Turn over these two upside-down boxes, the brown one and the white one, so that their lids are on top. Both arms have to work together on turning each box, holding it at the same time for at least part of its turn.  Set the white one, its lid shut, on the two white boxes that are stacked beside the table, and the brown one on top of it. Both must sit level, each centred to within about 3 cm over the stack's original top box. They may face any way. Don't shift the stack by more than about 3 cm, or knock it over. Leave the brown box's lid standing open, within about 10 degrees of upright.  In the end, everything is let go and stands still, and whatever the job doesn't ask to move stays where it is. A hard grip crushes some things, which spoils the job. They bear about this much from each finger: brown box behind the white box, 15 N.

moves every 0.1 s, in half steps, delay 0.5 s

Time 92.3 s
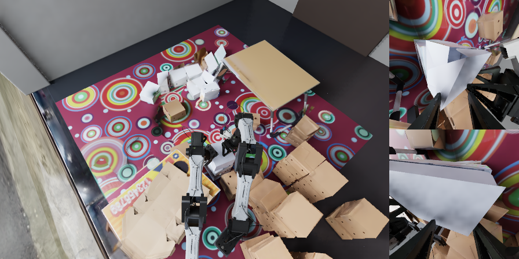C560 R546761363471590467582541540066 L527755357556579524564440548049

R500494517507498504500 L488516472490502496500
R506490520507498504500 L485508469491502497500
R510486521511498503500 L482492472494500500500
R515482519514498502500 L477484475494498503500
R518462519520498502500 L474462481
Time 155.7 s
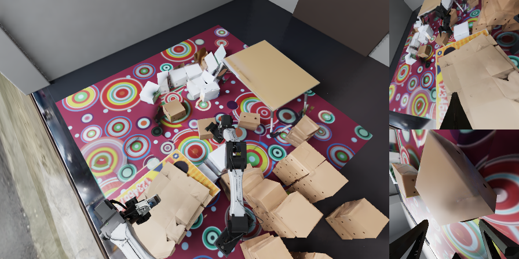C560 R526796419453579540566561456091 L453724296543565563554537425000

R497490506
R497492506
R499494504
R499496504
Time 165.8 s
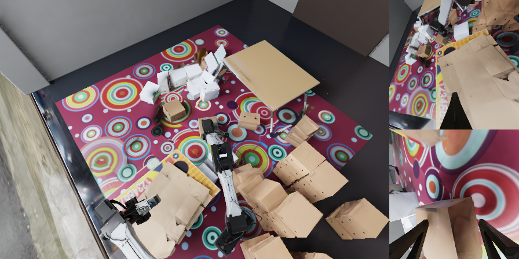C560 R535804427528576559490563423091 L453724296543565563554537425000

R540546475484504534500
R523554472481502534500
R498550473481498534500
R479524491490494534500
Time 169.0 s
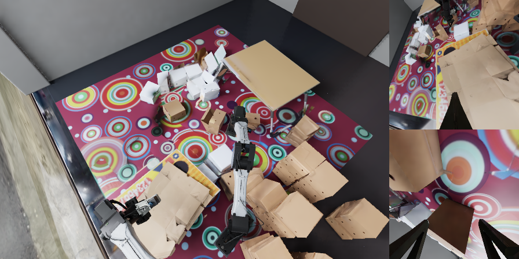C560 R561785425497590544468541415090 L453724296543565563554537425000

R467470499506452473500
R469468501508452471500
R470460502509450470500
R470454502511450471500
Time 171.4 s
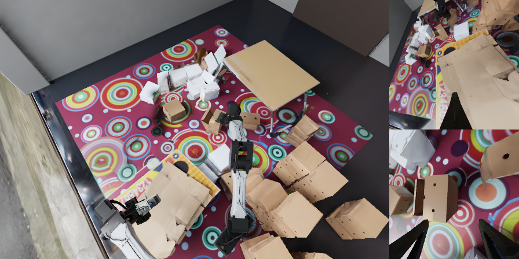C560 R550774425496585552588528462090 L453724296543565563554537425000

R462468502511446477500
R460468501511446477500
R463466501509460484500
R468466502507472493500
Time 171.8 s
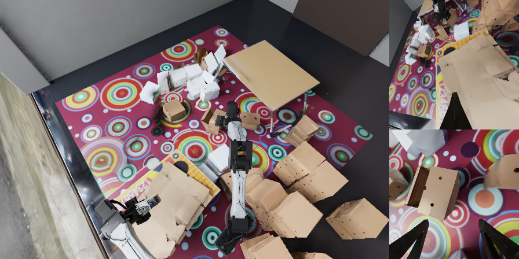C560 R548775425495585552597515484090 L453724296543565563554537425000

R470462502507484498500
R473460505509490503500
R473460505507492504500
R475460504506492505500
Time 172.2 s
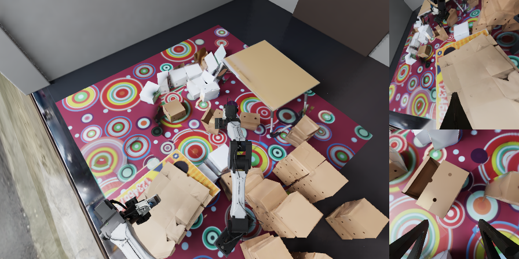C560 R547776425494585553600503506090 L453724296543565563554537425000

R477464503506494505500
R483476500504496504500
R491494497
R497508497
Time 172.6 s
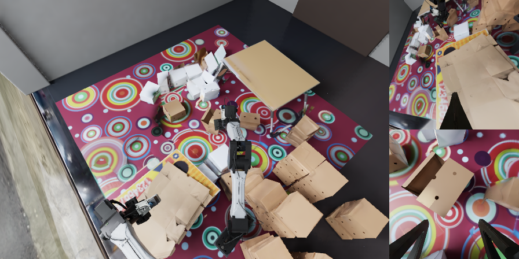C560 R546776424494585553599499513090 L453724296543565563554537425000

R501512499
R501510499
R503510500
R501510499
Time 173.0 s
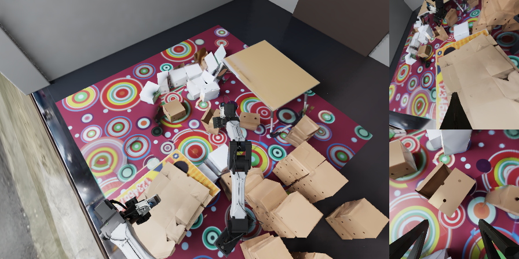C560 R543770425491583556599500516090 L453724296543565563554537425000

R503508500
R501510499
R501510499
R501508499
R503484462492496500500
R504460426487490502500
R503442409485484505500
R506416423492480506500
R508418436495478509500
R514442427490478507495
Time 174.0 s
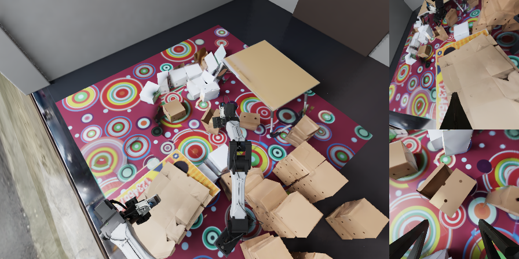C560 R542771424490583555599501517090 L453724296543565563554537425000

R513464419487478507495
R509472418485476507495
R508472419486476509495
R509468421489476509495
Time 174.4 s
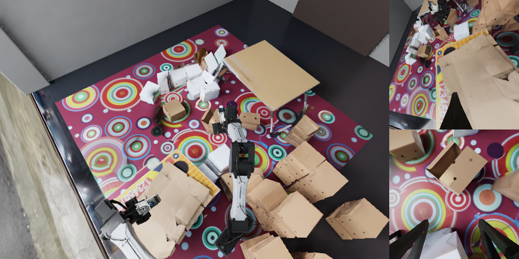C560 R541767410484589544597505524090 L453724296543565563554537425000

R509468421490476507495
R508470419490476507495
R508472419489474509495
R508474419489476509495
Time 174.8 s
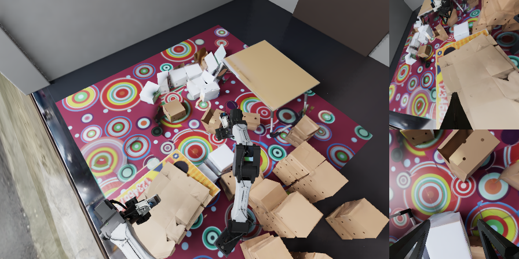C560 R542764395477592531594512533084 L453724296543565563554537425000

R509476421489476509495
R509476418489476509495
R508476419489476509495
R505480419489476509495
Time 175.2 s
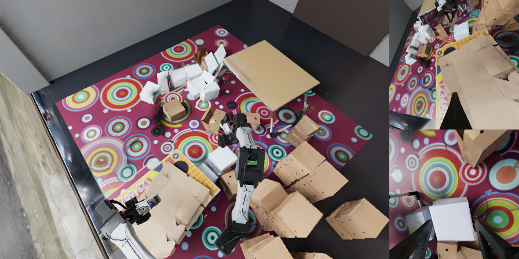C560 R542762381471594518589520541077 L453724296543565563554537425000

R503484418489476509495
R503486418489476509495
R498496418488476510495
R494502422488476510495
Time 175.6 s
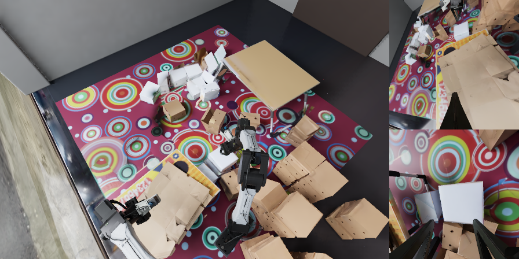C560 R543761367466594505583528548069 L453724296543565563554537425000

R491506425488478510495
R494502448493484507495
R492502462499490504495
R489504468502494504495
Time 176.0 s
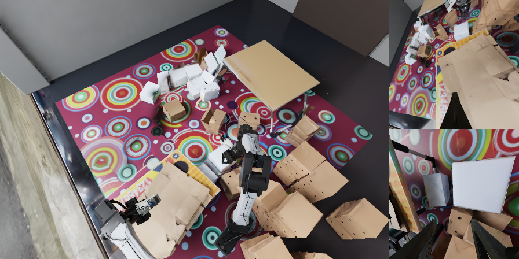C560 R543760352463592491576536554062 L453724296543565563554537425000

R491506469503498503495
R489504476503498503495
R488502481503498503495
R488500486503498503495
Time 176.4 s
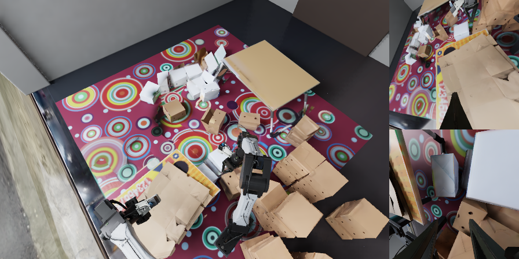C560 R542763341461590479569544557055 L453724296543565563554537425000

R488498486503498503495
R488498489503498503495
R488498489503498503495
R488498489503498503495
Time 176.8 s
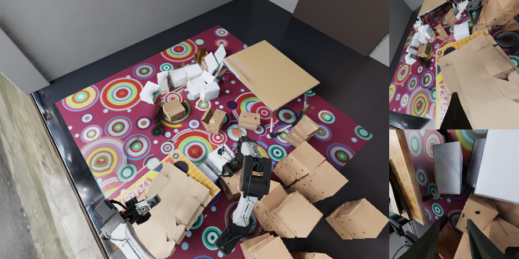C560 R541766336460589478568545558048 L453724296543565563554537425000

R490496493503500503495
R493492499503500503495
R494490503503500503495
R494490503503500503495
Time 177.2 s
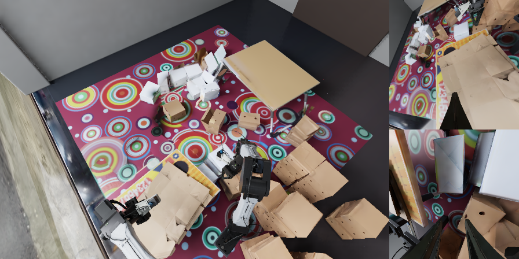C560 R540767333461589478568545558041 L453724296543565563554537425000

R494490503503500503495
R494490503503500503495
R494492503
R496496502
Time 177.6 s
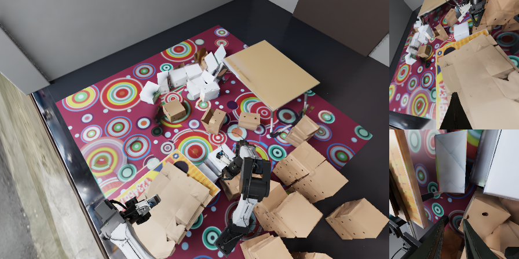C560 R539768332461589478568545559034 L453724296543565563554537425000

hold
hold
hold
hold
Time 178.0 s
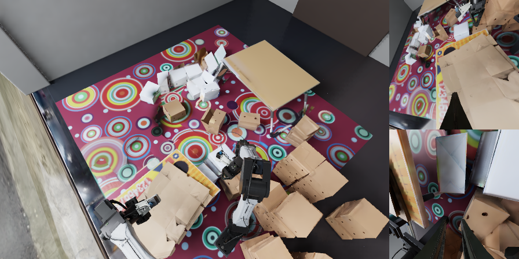C560 R539767332460589479568544559027 L453724296543565563554537425000

R490526490500502503500
R477552481500504506500
R477548475496504504500
R475552474492504503500
R478556482492504503500
R481554479487504502500
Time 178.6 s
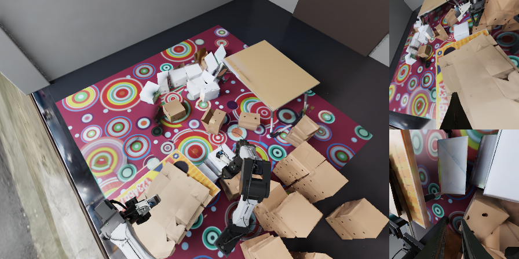C560 R538767333459589480567544560027 L453724296543565563554537425000

R484554474484504502500
R485548478489504500500
R487546479489504500500
R488542478489504500500
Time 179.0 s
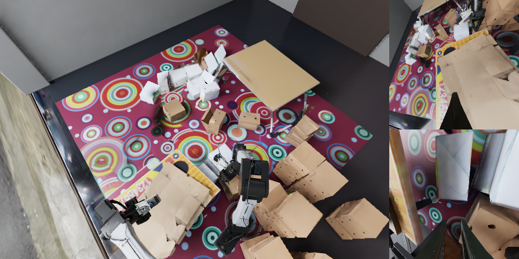C560 R535774331458589484566542562027 L453724296543565563554537425000

R492534479489504500500
R492530479487504502500
R492530482489504500500
R492532482489504500500
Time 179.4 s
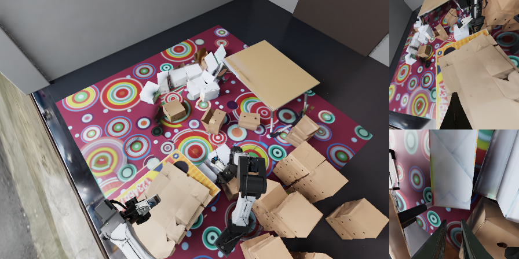C560 R532780330458589484566543562027 L453724296543565563554537425000

R492532479489504500500
R492532479489504500500
R494526480489504500500
R497522483489502500500
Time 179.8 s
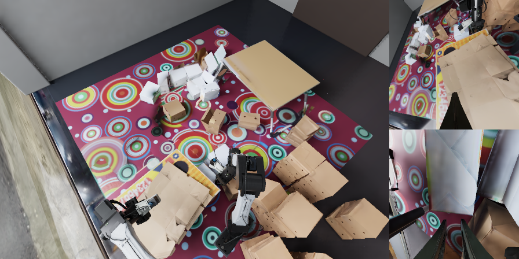C560 R531783329458589483566543562027 L453724296543565563554537425000

R498520484489502500500
R500520486489502500500
R500518486490502499500
R500516489492502500500
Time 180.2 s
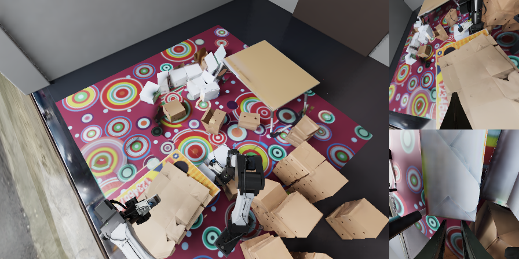C560 R530785329457589483566543561027 L453724296543565563554537425000

R500512492493502499500
R501506496
hold
hold
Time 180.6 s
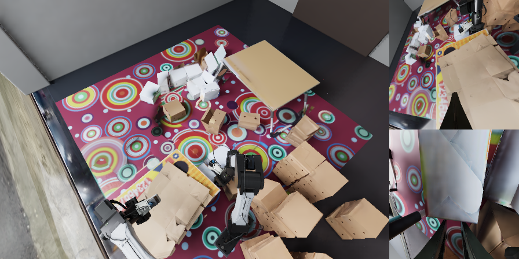C560 R530786328457589482566544561027 L453724296543565563554537425000

hold
hold
R502500504
R502500504
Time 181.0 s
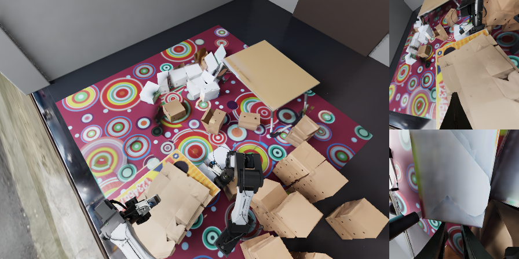C560 R529788327457588480567546559027 L453724296543565563554537425000

R502500504
R502500504
R502500504
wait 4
R497496497495506511500
R493490493489510523500
R483486495490518531500
R479484502494522536500
R471486511498520528500
R469488515498518523500
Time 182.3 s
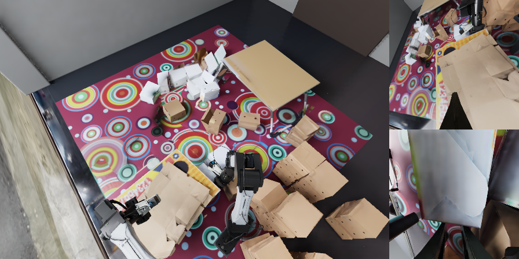C560 R529788327457588480567546558027 L453724296543565563554537425000

R469490521499518516500
R468492525497518511500
R464492526496518510500
R461492527495518511500
